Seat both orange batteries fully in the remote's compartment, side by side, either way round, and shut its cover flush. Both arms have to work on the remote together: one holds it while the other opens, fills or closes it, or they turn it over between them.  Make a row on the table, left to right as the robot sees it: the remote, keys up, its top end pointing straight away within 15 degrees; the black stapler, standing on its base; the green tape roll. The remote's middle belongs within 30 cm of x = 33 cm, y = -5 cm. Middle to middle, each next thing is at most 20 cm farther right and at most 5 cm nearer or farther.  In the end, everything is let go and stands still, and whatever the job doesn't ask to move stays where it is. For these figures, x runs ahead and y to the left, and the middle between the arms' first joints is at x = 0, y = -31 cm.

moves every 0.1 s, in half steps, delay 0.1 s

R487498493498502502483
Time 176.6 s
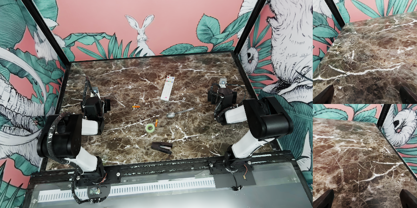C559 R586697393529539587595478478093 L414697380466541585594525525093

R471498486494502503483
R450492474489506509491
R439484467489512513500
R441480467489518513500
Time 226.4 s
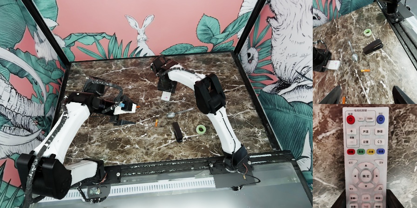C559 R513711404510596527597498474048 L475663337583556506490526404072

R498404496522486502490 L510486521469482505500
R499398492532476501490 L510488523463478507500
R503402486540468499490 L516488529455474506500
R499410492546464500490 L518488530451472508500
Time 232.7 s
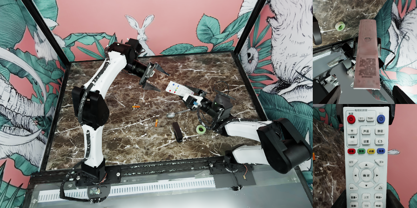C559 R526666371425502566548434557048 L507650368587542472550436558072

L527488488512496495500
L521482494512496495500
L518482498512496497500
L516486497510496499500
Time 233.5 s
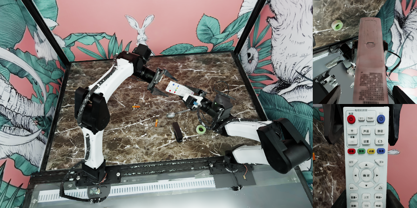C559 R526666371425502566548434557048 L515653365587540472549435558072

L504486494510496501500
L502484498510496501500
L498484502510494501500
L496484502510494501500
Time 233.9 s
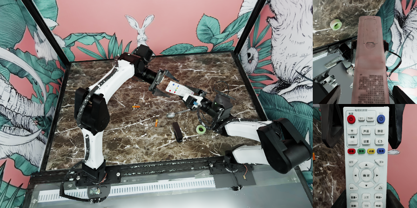C559 R526666371425502566548434557048 L517654364587539472548434558072

L494486499510496503500
L494484499510496503500
L494484499508496503500
L496490500506496502500
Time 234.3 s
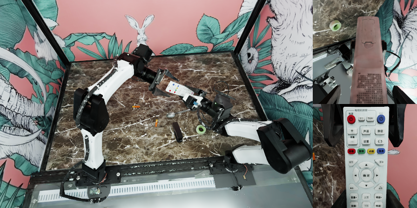C559 R526666371425502566548434557048 L516652364588540473548433557072

hold
L500508502
L502508502
L502506502
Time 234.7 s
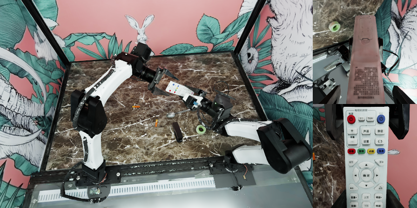C559 R526666371425502566548434557048 L516651364588542476548432556072

L502504500
L502504500
L502504500
L500504500
L500504502
L500504500
L500504500
L500504500
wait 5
L500502502498500500460
L500502502500502500460
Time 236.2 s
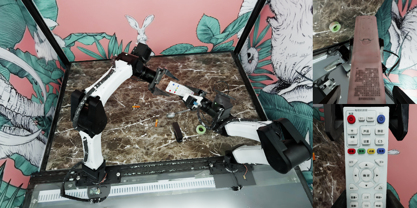C559 R526666371425502566548434557048 L516651364588542476548433556063

L500502502500500500460
L502502500500502498460
L502502500498502498460
L500502500500502500460
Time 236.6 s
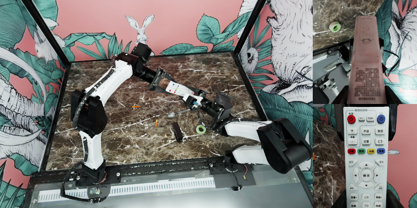C559 R526666371425502566548434557048 L516651364588542476548433556048

hold
hold
hold
hold
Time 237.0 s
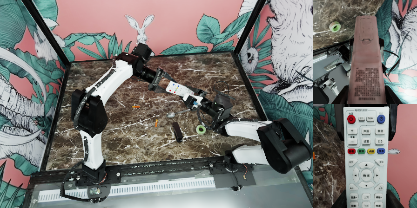C559 R526666371425502566548434557048 L516652364588542475548433556048

R500498498502500500535
R500498500502500500535
R500498500502500500529
L502494502
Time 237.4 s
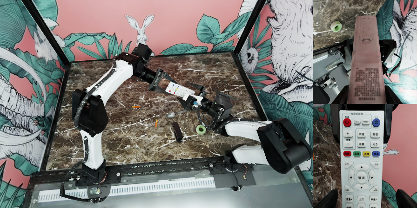C559 R526665371425501566549433556082 L516653364587542474549433556048

R498506498 L502490504
R498506498 L502490504
R500506500 L502490504
R513506489 L502492502
R524508478 L502494502
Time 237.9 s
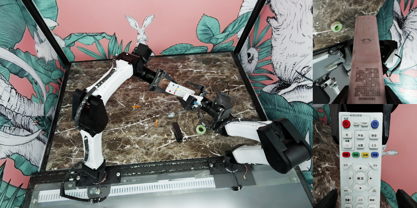C559 R526665371425500566549433556082 L516652364587542474549433556048

R544512458496500496500 L498500498504498500490
R557526443491498493500 L495504494510498505490
R542536451487496493500 L493504491508498505490
R517548461479494488500 L482514478517498511490
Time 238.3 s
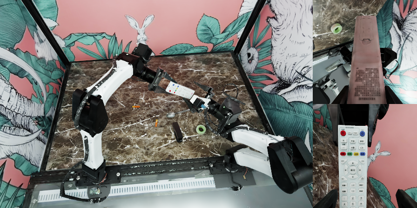C559 R534660366427495568552431550082 L516654365587543476549433556048

R499564470467492485500 L473516468529500518490
R486572479461492481500 L463522459540500525490
R475564484462494479500 L461524459548500528490
R465556491462494477500 L459532462552500530490
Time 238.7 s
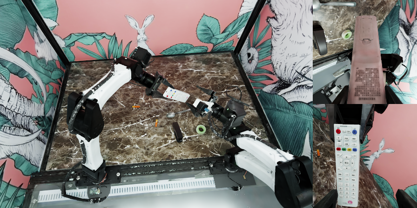C559 R535663361425504566547433557082 L512658360582554481556434550048

R466550495462496477500 L458538468553500533490
R472552500462500475500 L458542474553500535490
R474554500462502475500 L456544478553498535490
R474554498464502475500 L455542482555498535490
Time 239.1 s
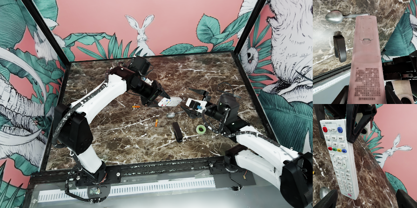C559 R528666360423520560538438569082 L507664352571570493567435535048

R476552498466502475500 L455540484555498535490
R476550498466502475500 L455538486557496535490
R476544498466500475500 L455538488557496533490
R474542496466500477500 L453538490557496535490
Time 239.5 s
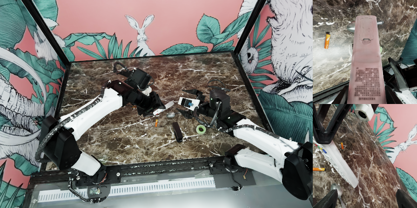C559 R523670360425535555531444577082 L501671345558581509579442520048

R476542494466500477500 L452536494557494533490
R477544490466500477500 L454534498557494533490
R477544488464502477500 L452534498557492533490
R477542488464502477500 L454532500559492533490
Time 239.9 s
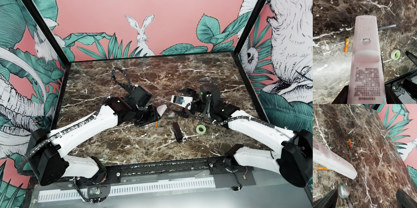C559 R517673361428549549524452584082 L495679338544586526588453506048

R477542488464502477500 L452530502559492533490
R479544488464500477500 L450528502559490533490
R479544486464500475500 L450526504561488533490
R479544482464500475500 L448524504561488533490
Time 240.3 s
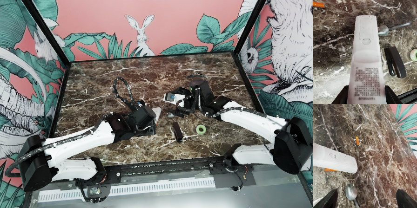C559 R511676361432561540519461590082 L489687332531584544595468494048

R480542480464500475500 L446522503561486533490
R480544480466500475500 L443522505562484531490
R478546480466500475500 L444520503562482529490
R472552478468500477500 L449530508554482523490
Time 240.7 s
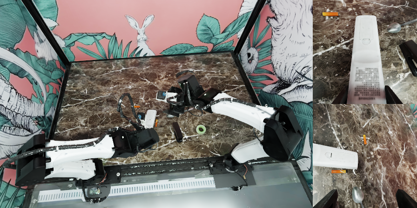C559 R505678361437571531514472595082 L484694327519576562598488486048

R466556477470500477500 L453542512549482518490
R460562477472500480500 L462556519537482511490
R454562478474502480500 L472564522530484505490
R452560480475502482500 L482550523524488498490
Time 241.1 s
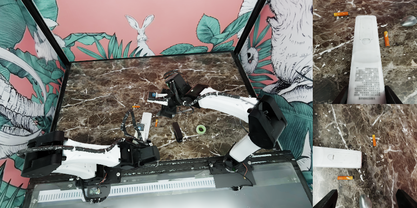C559 R497684359442579521510481598082 L479704325509568573599501487048

R452558480475502482500 L488538521522490496490
R455556482477502482500 L493520517518492496490
R461554481477502482500 L489516513514494499490
R475548482481502484500 L483512507510496501490
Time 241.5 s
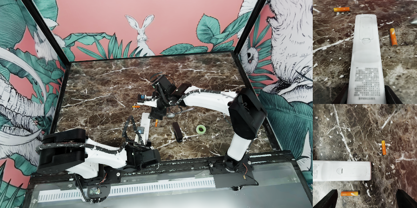C559 R486691358446583514508488599082 L480711327508563577600499490048

R484544481483502485500 L478512504508496503490
R490540481483502485500 L476512504507496507490
R490536481485502485500 L474512504505498508490
R494536481485502485500 L474512502505498508490
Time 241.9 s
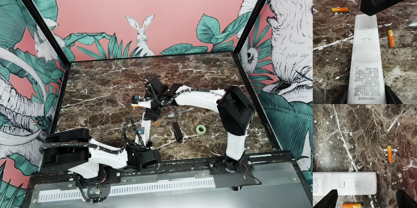C559 R481694358448584511508492599082 L481711328510561578600496491048

R500536480485502485500 L472512502505498510490
R503534482487502487500 L472512502505498510490
R505534482487502487500 L472512502505498512490
R503534482487500487500 L472510502503498512490
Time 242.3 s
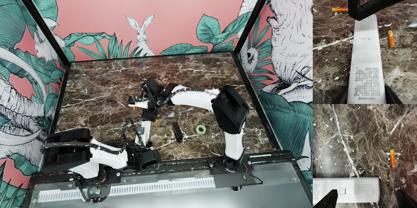C559 R478696358449585509508494600082 L481712328510560579599496491048

R500532482487500487500 L478508500503498510490
R504530480489500487500 L484504501501498508490
R510528479489500487500 L490502499
R514526479489500487500 L490502499
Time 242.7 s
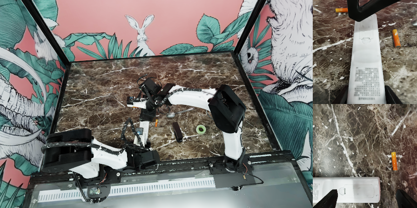C559 R476697358450586508508495600082 L479712328508560580600499491048

R514526481489500487500 L494502499
R513526483489502489500 L496502500
R513528483491502489500
R513524483491500489500
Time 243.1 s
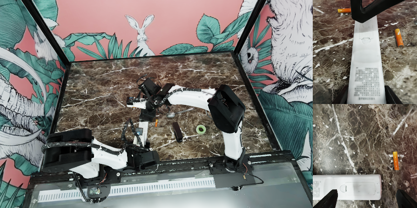C559 R477697357451587507508497600082 L478712328506559580600500492048

R511518487495500492500
R507510493496500496500
R504502498
hold
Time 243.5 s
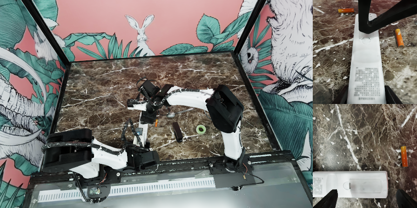C559 R478700355454589504508500600082 L478712328506559580600500492048

hold
R500504502
R500508502
R496518504
R494526503
R494526503
R496526504500498500500
R496524502
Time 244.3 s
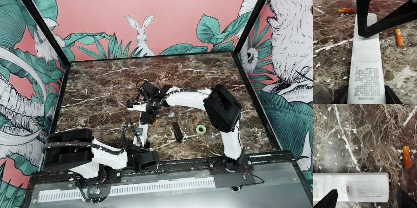C559 R477702356455589504508500600082 L478712328506559580600500492048

R496524502
R496520502
R498520500
R498522500
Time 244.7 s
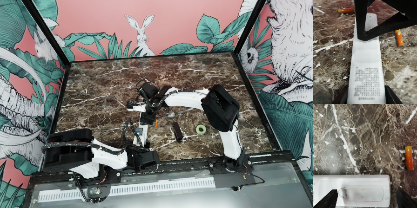C559 R477705356455589504508500600082 L478712328506559580600500492048

R500522500
R498520500
R500514500
R498510500
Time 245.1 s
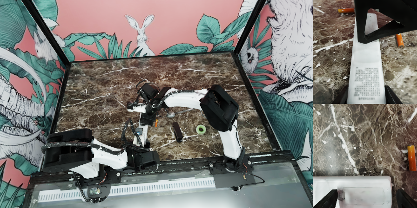C559 R477706356455589504508500600082 L478712328506559580600500492048

R500510498
R500510498
R500508498
R498504500
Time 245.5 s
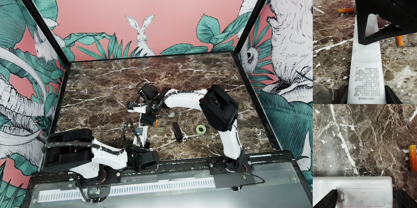C559 R477707356455589504508500600082 L478712328506559580600500492048

hold
hold
R500502498500498500495
R500500498500498500495
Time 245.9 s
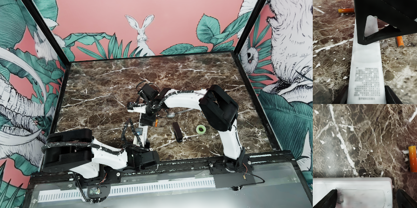C559 R477708356454589504508500600081 L478712328506559580600500492048

R500500498498498500495
R500500498498500500495
R500500498498500500495
R500500496498500500495
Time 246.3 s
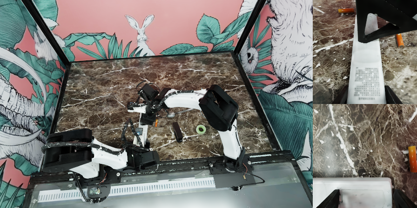C559 R477708357454589504508499600075 L478712328506559580600500492048

R500500496498500500495
R500500496498500500495
R500500496498500500508
R500498496490498501500
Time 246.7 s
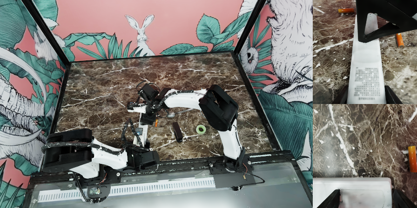C559 R477708357454589504508499600074 L478712328506559580600500492048

R502496498484498501500
R500492498476498502500
R501490494470498501500
R499488494468498503500
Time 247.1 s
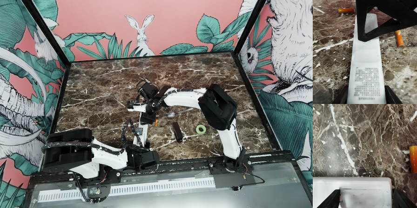C559 R477707357454589499508505600074 L478712328506559580600500492048

R499490494468498503500
R499490494468498503500
R500490496468498503500
R500490496470498503500
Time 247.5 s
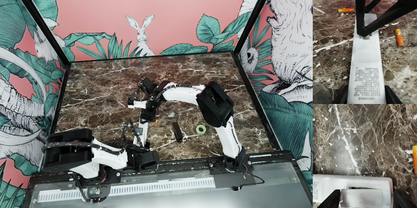C559 R477706357453587486508520598074 L478712328506559580600500492048

R500490496470496503500
R500494496478496502500
R499496494486498503500
R501498494494498501500
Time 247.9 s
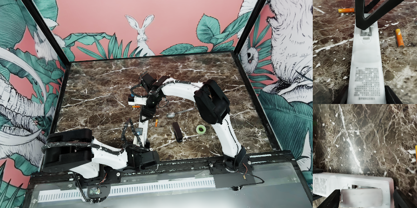C559 R477705357452584475508532594074 L478712328506559580600500492048

hold
hold
R500500498496498500514
R500500498496498500512
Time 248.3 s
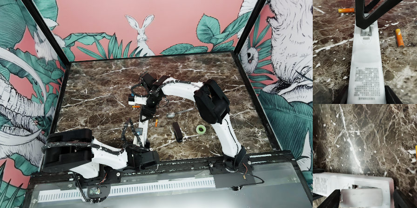C559 R477704357452584474508533594076 L478712328506559580600500492048

R502500500498498500506
R500494502
R500494502
R500494502
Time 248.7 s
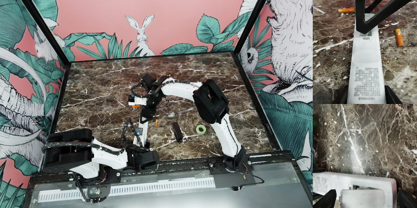C559 R477705357452583472507535593086 L478712328506559580600500492048

R500480502
R500468502500504500500
R500456500500512496500
R500448500501520494500
